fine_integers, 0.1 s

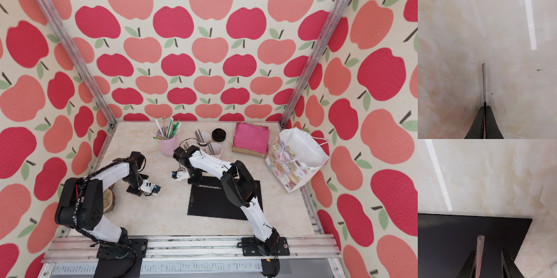R 291 -6 38, 0 -11 -99, 100 -4 1, 27. L 247 268 15, -4 -8 -100, -95 30 1, 2. Camera -114 -48 890, 63 -2 -78, -1 -100 1
29074,-622,3772,22052,21204,-1112,2705,24691,26787,1463,18049,-24685,677,204

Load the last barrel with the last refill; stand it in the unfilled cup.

28462,-1941,4526,21374,21232,-1970,2754,24580,27079,1386,17470,-25109,836,1434
